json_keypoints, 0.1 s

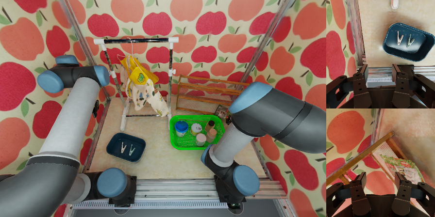R 458 -451 112, 84 -29 -46, -16 68 -71, 52. L 301 463 332, -26 0 -97, 0 -100 0, 44. Camera -137 63 893, 65 1 -76, -1 -100 -2
{"right": {"points": [357.3, -416.4, 167.8, 463.6, -475.6, 138.0, 452.2, -426.4, 86.7]}, "left": {"points": [332.1, 463.1, 448.4, 301.0, 430.8, 332.6, 301.0, 494.7, 332.4]}}

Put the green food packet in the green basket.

{"right": {"points": [348.1, -406.2, 161.1, 461.0, -449.2, 127.9, 430.9, -421.9, 68.4]}, "left": {"points": [332.2, 463.3, 448.5, 301.1, 431.0, 332.7, 301.2, 494.9, 332.5]}}
